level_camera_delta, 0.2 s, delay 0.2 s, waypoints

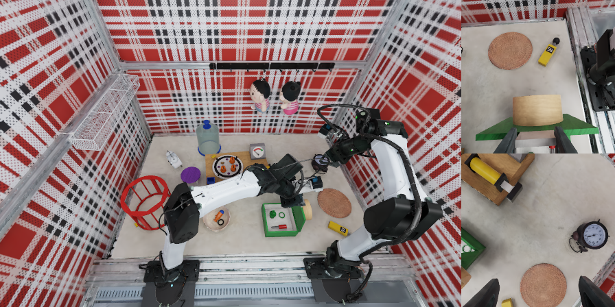R 395 569 492, -27 88 39, 73 -8 68, 75. L 263 626 328, 73 69 -1, -3 2 -100, 36. Camera 837, 0 75 66, 100 -1 0

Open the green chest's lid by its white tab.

R500500500501500500501 L530506496499500503498
